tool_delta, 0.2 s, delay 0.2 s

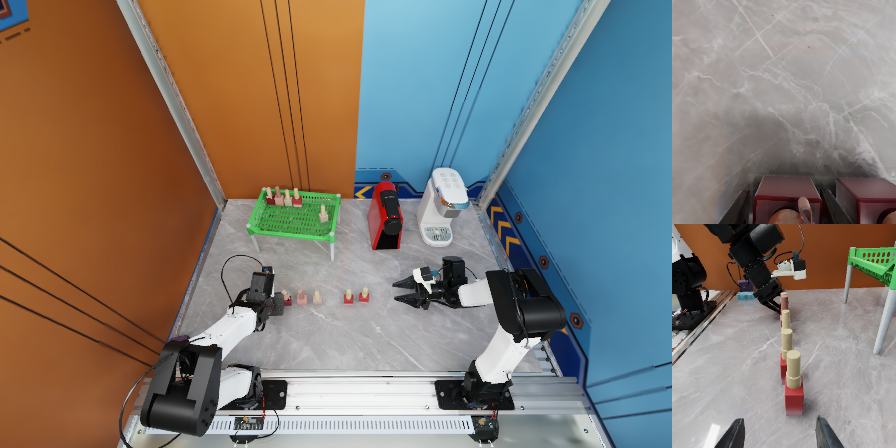R 187 796 388, -100 8 1, 1 3 100, 42. L -218 873 389, -2 86 51, 100 0 3, 41. Camera 892, 0 77 64, 100 1 0

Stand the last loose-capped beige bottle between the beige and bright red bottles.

R500500500500500500499 L503499497500501500499
